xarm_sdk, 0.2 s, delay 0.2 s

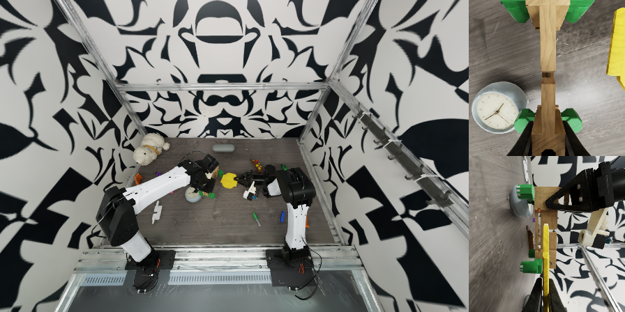R 350 -74 97, 5 100 -2, 4 2 100, 5. L 294 76 109, 20 -5 -98, -29 -96 -1, 26. Camera -54 -57 801, 63 -1 -78, -1 -100 1
right.set_servo_cartesian([350.4, -74.4, 97.1, 91.3, -2.2, 177.3])
right.set_gripper_position(44)
left.set_servo_cartesian([294.4, 75.5, 109.2, -179.2, -12.1, -16.9])
left.set_gripper_position(241)

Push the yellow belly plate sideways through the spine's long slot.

right.set_servo_cartesian([340.9, -45.3, 100.5, 90.2, -0.2, 178.8])
right.set_gripper_position(0)
left.set_servo_cartesian([294.8, 76.3, 127.6, -180.1, -14.7, -15.9])
left.set_gripper_position(0)
